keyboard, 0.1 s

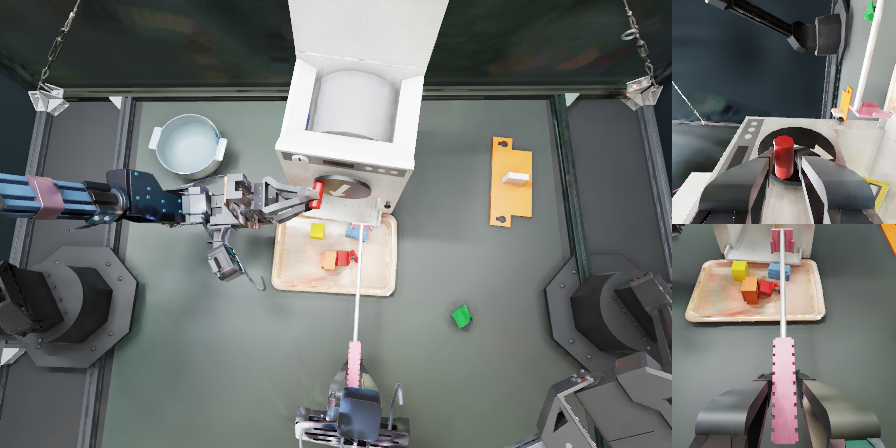R 18 621 -86, 6 66 75, 100 0 -8, 18. L -42 537 159, 100 -8 2, 8 100 -1, 16. Camera 703, -1 98 22, 100 1 0

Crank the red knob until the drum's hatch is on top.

R> x18 L> r1 x16
